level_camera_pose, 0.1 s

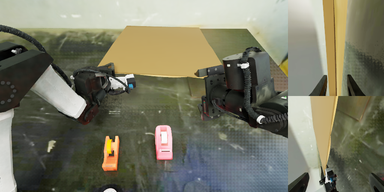R 165 356 359, -24 56 80, 16 83 -53, 94. L -130 410 535, 19 8 98, -1 100 -8, 32. Camera 515, -1 73 68, 100 1 0
R541589340476556580516583447094 L467603384519508598499600492032

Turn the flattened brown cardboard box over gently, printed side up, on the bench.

R541589340477556580516583447094 L469605383520512597497599488032
